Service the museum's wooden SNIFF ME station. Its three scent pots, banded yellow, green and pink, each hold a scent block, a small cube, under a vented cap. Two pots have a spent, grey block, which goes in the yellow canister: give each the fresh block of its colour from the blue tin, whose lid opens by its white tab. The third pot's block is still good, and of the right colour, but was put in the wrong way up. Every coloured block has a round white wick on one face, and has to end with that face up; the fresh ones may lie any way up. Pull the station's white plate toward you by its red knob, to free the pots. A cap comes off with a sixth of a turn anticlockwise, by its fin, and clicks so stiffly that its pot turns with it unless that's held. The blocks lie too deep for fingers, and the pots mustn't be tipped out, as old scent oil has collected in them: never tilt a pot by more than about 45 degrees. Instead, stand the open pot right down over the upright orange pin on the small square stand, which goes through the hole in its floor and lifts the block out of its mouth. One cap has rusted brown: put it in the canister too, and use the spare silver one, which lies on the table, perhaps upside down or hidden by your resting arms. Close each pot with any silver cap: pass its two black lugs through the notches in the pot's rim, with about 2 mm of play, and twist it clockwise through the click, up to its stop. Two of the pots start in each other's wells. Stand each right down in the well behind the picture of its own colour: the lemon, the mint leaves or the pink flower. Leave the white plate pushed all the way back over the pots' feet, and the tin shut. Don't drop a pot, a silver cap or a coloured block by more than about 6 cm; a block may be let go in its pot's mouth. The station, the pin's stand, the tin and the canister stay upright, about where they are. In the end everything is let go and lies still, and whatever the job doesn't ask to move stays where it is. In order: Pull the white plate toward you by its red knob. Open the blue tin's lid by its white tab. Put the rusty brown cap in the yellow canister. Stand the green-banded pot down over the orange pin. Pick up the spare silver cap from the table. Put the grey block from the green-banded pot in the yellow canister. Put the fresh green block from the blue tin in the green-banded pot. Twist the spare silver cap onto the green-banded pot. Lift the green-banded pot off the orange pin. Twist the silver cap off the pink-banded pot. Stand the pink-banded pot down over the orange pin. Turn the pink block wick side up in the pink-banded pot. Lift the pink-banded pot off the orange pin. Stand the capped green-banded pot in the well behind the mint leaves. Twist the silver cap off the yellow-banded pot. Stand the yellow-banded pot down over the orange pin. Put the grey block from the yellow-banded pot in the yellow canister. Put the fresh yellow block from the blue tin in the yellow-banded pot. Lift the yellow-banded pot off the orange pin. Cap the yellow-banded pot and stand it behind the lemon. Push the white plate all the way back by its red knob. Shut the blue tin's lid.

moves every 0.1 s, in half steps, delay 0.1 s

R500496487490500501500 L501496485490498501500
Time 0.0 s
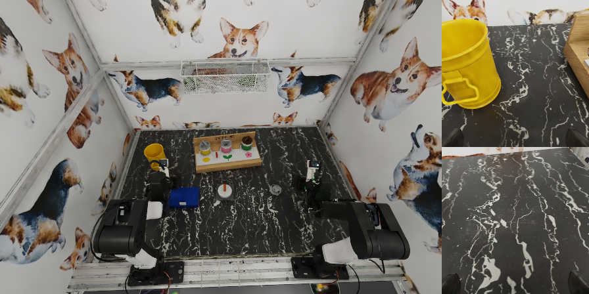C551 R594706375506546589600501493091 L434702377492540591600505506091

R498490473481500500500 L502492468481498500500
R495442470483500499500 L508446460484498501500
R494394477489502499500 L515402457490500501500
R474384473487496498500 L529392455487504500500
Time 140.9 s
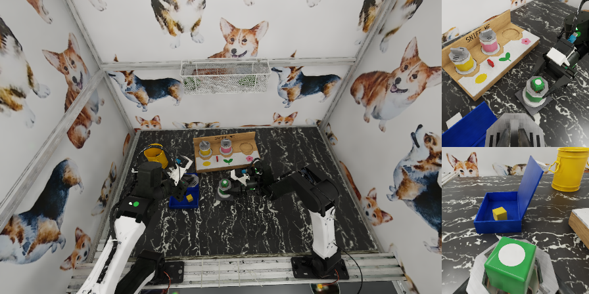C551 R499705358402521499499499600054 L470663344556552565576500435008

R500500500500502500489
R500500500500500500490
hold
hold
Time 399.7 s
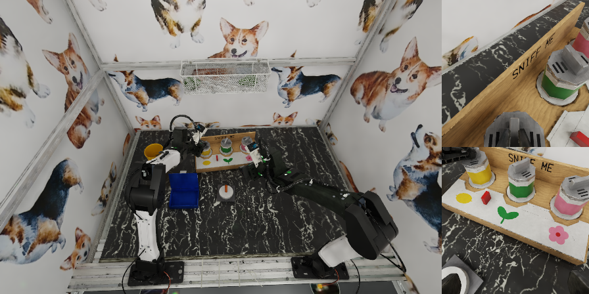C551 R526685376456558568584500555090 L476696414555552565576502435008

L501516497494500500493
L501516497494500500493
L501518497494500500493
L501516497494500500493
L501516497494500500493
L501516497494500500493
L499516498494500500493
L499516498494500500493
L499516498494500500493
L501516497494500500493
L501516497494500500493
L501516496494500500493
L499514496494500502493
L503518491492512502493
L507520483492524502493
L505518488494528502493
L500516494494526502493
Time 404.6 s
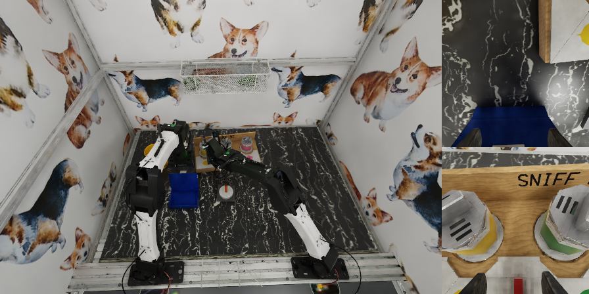C551 R490702404488566574599502515047 L455696375503600502600497503059

R504542492 L489502478492500509500
R504534492 L488502477492500507500
R501520497 L488502477492500507500
R501516497 L488502477492500507500
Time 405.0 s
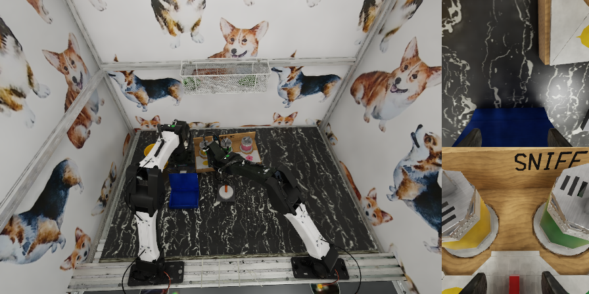C551 R491707403488567574599501514047 L455697375503600502600497504059

R503518495 L488502477492500507500
R503518495 L488502477492500507500
R504520494 L489502478492500507500
R502518493 L491500480494500506500
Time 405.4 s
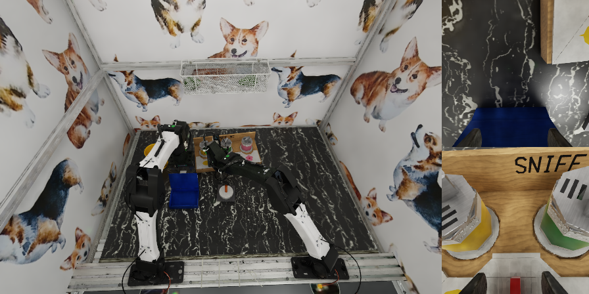C551 R491706404488566574599502514047 L454697375502600501600498504059

R502518493 L496498487
R502516493 L497498490
R500516494 L499496492
R500514494 L498494494
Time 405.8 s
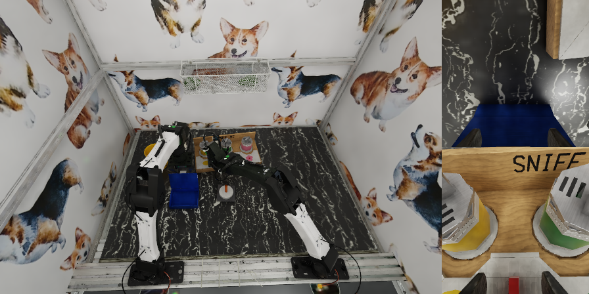C551 R491707404489566574599502514047 L453698373500600499600500504059

R500514494 L498494494
R500514494 L498494494
R500514494 L498494494
R500514494 L500494494
R500514494 L500494494
R501514496 L498494494
R501510497 L498494494
R502506499 L498494494
L498494494
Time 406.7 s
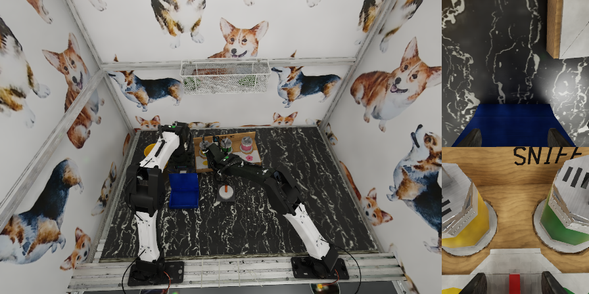C551 R491708403490566574599501513047 L453698373500600499600500504059

L498494494
L500494494
L501494496
L501494497
L499494498
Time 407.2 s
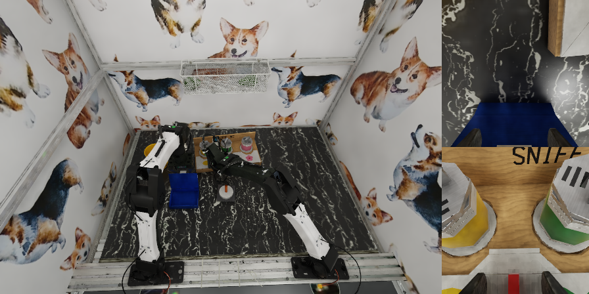C551 R491708403490566574599501513047 L453698373500600498600500504059

L500494500
L500494500
L500494500
R500500500499500498460 L500494500502500499460
R500500500499500498460 L500494500502500499460
R500500500500500500474 L500494500502500499475
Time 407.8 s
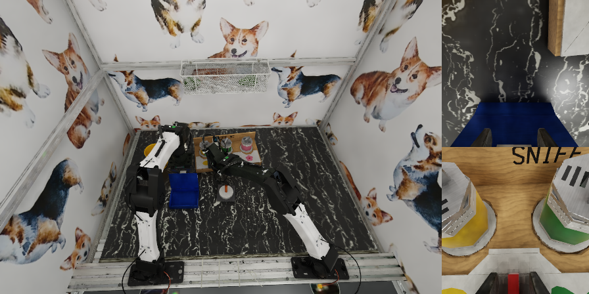C551 R491709403490566574599500513017 L453698373500600498600500504034

R500500500500500500493 L500494500502500499489
R500500500500500500494 L500494500502500499489
R500500500500500500494 L500494500502500499489
L500494500
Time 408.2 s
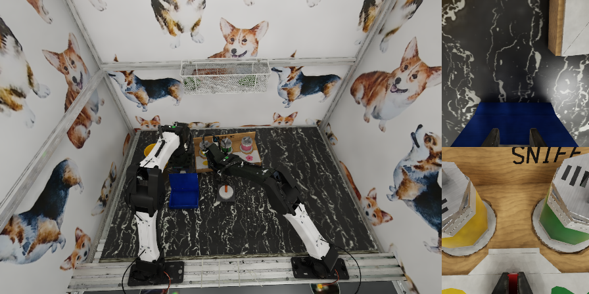C551 R491709403490566574599500513008 L453698372500600498600500504028

L501494502
L501494502
L501496502
R499502509497500499494 L502486512527500500490
R499504517497498497494 L503476522554498499490
R498502526 L502470512568498501490
R497504530 L504466513572498502490
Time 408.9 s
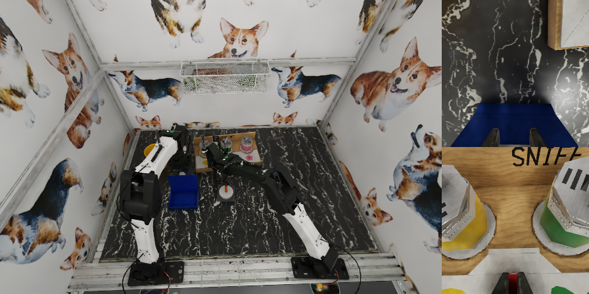C551 R491709404491566574599500512008 L453696369499600509600500504028

R495500531497498499494 L506468517574498501490
R495498531500498500493 L506470517574498501490
R497500522 L503472516574496501490
R498500513 L503468516574496501490
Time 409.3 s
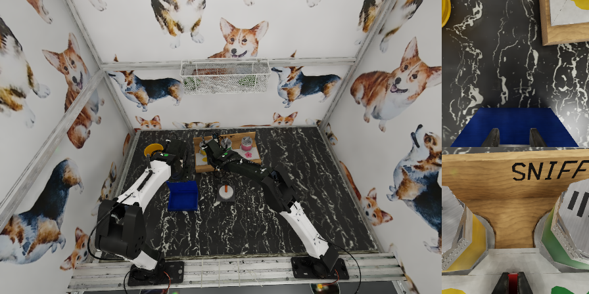C551 R490709408491566574599500512008 L453694362499593538600500503028

R499500511 L503466516577496502490
R499500511 L502464514577494502490
R499500511 L502468512576494501490
R499500511 L501470508576494501490
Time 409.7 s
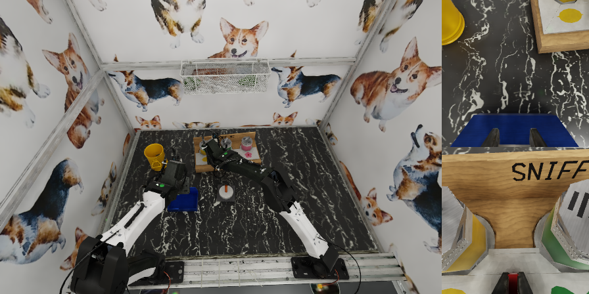C551 R490709408491566574599500512008 L453694356498577564600500503028

R497498509 L502488499563496500490
R499500511 L502506487551498502490
R499500511 L501504497534498501490
R499500511 L502500508520498502490
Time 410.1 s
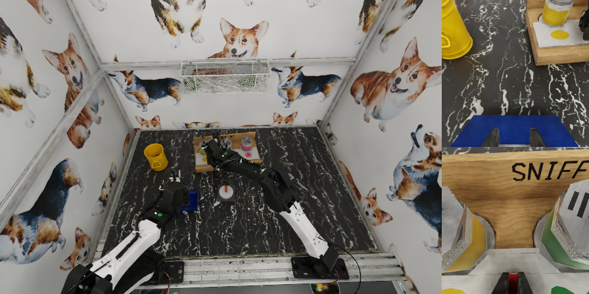C551 R490709408491566574599500512008 L453695350498554584600499503028

R497498509 L502498514509498501490
R499500511 L502498514507498502490
R499500511 L502498514
R499498511 L502498514
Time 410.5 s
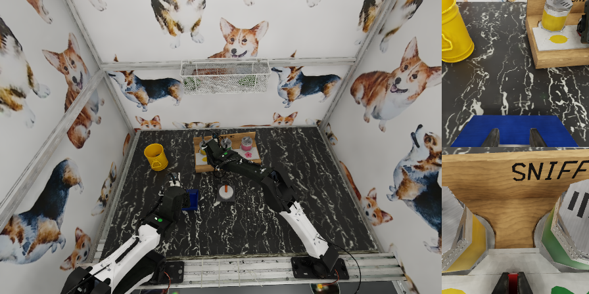C551 R490709408491566574599500512008 L453695351498552585600499503028

R499500511 L502498514
R499500511 L502498512
R497500509 L502498512
R497498509 L501498510
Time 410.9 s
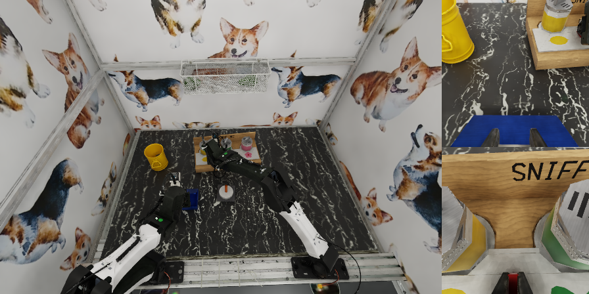C551 R490709408491566574599500512008 L453695351497552586600499503028

R499498511 L501498508
R499498511 L501498508
R499500511 L501498508
R499500509 L501498508
R499498511 L501498508
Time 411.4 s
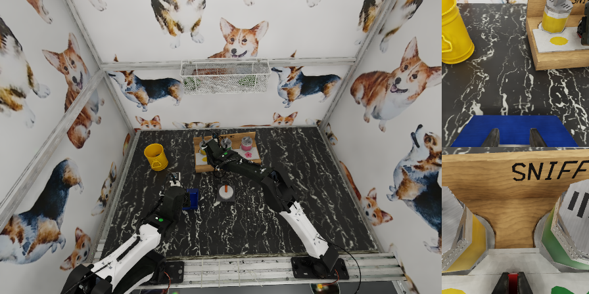C551 R490709408491566574599500512008 L453695351497551586600499504028

R499500511 L500496506
R499500511 L499496504
R499500511 L501496502
R499500511 L501496502
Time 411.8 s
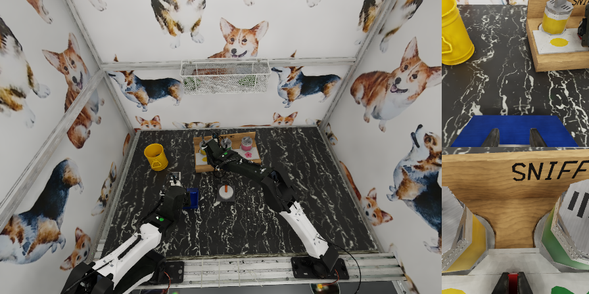C551 R490709408491566574599500512008 L453695352497551586600500504028

R497500509
R497500509 L501498502
R499498511 L499498503
R499498511 L499498503
R499500511 L499496503
R497498509
R499500511 L501496502
R499500511
R499500511
R499498511 L499496503
R499500511498498501529 L499496503500502500529
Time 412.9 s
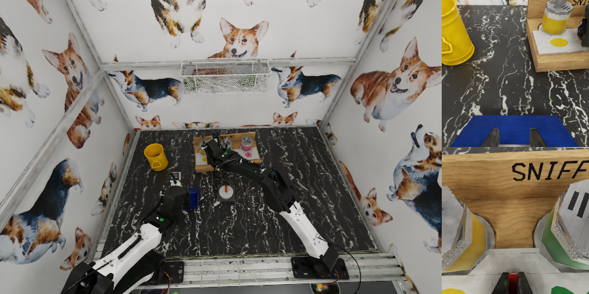C551 R490709408491566574599500512008 L453695352497551586600500504028

R497498511498498501529 L501496502500502500529
R499498509500498500522 L501498502500502500520
R500492506 L503496501
R502492506 L503496501
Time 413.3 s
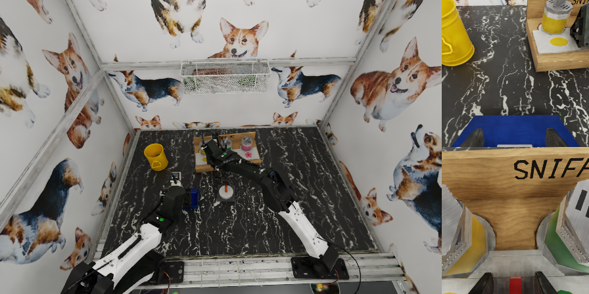C551 R490710409491566574599500512036 L453695352497551586600501503056

R504492507 L503496501
R504490507 L503498501
R502490508 L503496501
R502490508 L503496501
R506476500497498499500 L501514508484500497500
R511460494494498496500 L500530513470500497500
R502422499501496502500 L502532506467500494500
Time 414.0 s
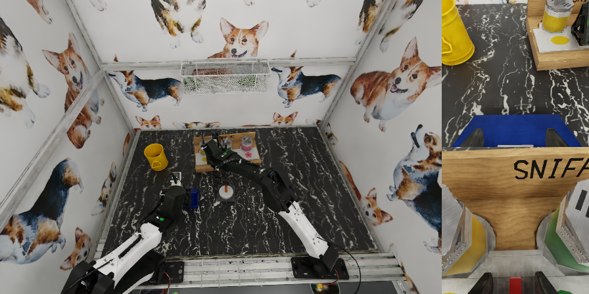C551 R490710409492567574599500512036 L453697352496553585600502504056

R492386507509494510500 L508526491470500493500
R503382497514490512500 L512522477480502490500
R520382483516486511500 L510526472486500490500
R541384465518480511500 L511532469491500490500
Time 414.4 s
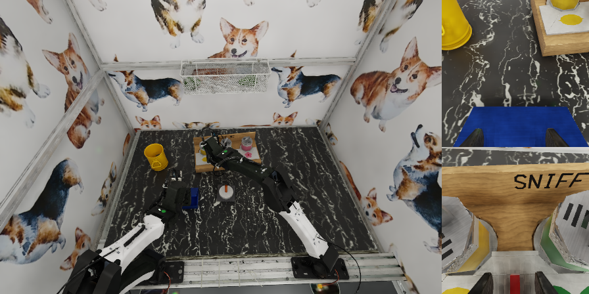C551 R492705407491567574599498513036 L452701352495564577600502504056

R546384466523478513500 L511542463493502492500
R553388462526476515500 L508542468494502494500
R557392461528474514500 L506532479498500494500
R572396449528472514500 L506520494504498492500
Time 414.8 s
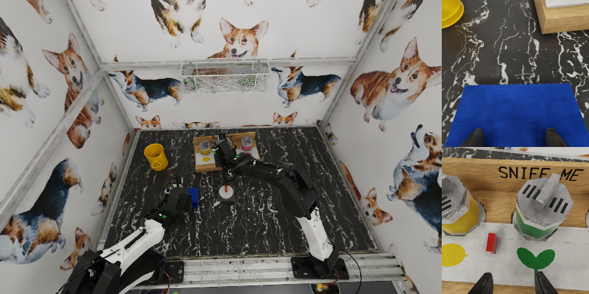C551 R501698398485564575598498521036 L453708347497567574600502503056

R579394440528470514500 L507518496504498492500
R581396440528472514500 L504526492501498496500
R579398445528474514500 L501532491497498497500
R557412461525478513500 L502522493
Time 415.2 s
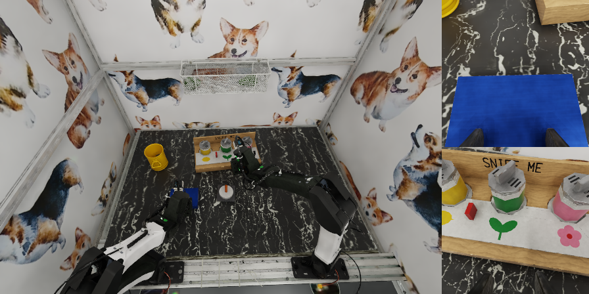C551 R517691386477559577595498530036 L453712345497567575600502502056

R541428470520482510500 L500516494
R515444487515486508500 L499516490
R502456493511488507500 L498516488495498497500
R493460498510490505500 L497506478486502502500
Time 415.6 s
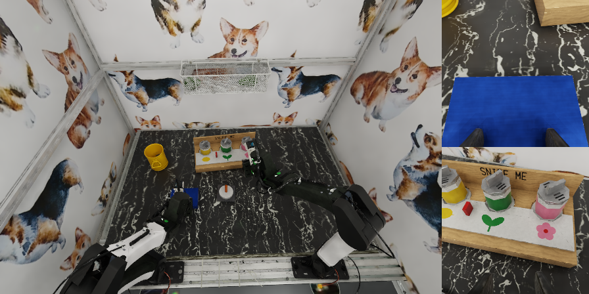C551 R526686382472553580594499534036 L454712346498565576600501503056

R496462499508492506500 L496494463477508506500
R496462499508492506500 L503464463478522505500
R497462499508492506500 L514436472484534501500
R496462499508492506500 L501438470487544498500
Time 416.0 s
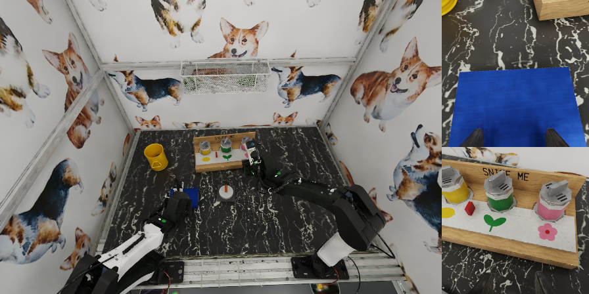C551 R525686381471553579594499535036 L454706343501568574600502496056

R497462499508494506500 L483456459485552499500
R497462499508494506500 L473480448481558500500
R498462501508494506500 L484484444482564497500
R498462501508494506500 L494478449486568496500
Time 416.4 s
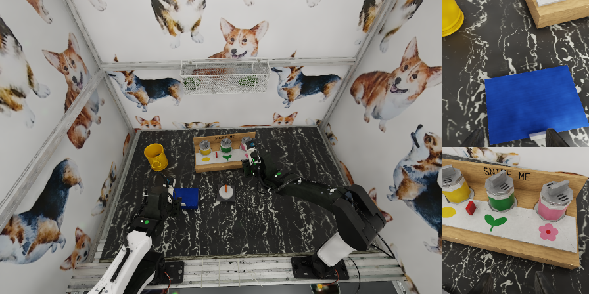C551 R525686381470553579593499536036 L444700340511571570598503482056

R498462501508494506500 L497470453490568495500
R497462499508494506500 L487464466494556494500
R497462499508494506500 L481460479498546494500
R497464499508494506500 L499472484498536492500
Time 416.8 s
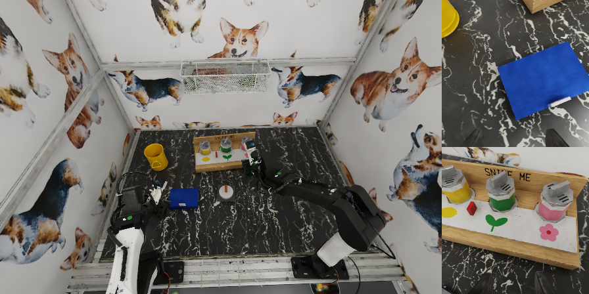C551 R525685381470553579593499536036 L436696336520574564594504466056

R498472501508496504500 L519478487501528491500
R497476499506496504500 L532482488503522491500
R497476499505496503500 L527480493503514491500
R500476500505496503500 L523480494503510491500
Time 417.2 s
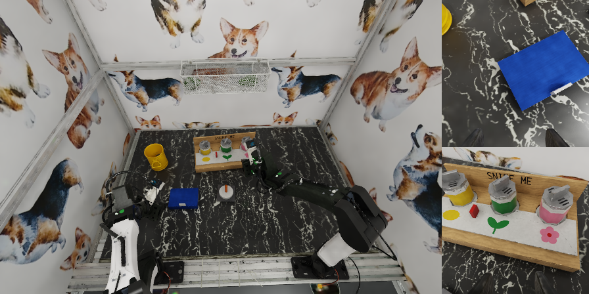C551 R525684381469552580593499537036 L435696335526576559590503456056

R500476500505496503500 L520480498503508489500
R500476500505496503500 L520480498505508488500
R497476499505496503500 L518480498505506488500
R497476499505496503500 L518480498503506489500
